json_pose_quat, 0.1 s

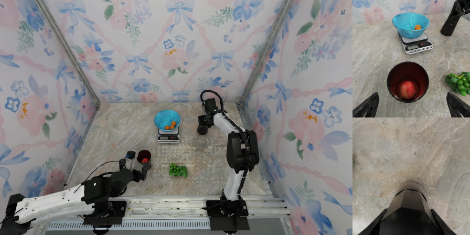R 469 -236 104, 49 5 -87, 15 -99 2, 57. L 181 131 157, 82 -36 -45, -37 -93 6, 92. Camera -122 -48 885, 63 -1 -78, -1 -100 0
{"right": {"position": [0.469, -0.236, 0.104], "rotation": [0.008, -0.965, -0.074, -0.253], "gripper": 0.057}, "left": {"position": [0.181, 0.131, 0.157], "rotation": [0.125, 0.840, -0.145, 0.507], "gripper": 0.092}}

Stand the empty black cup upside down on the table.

{"right": {"position": [0.463, -0.238, 0.097], "rotation": [0.013, -0.969, -0.069, -0.236], "gripper": 0.017}, "left": {"position": [0.188, 0.136, 0.162], "rotation": [0.090, 0.828, -0.143, 0.535], "gripper": 0.093}}
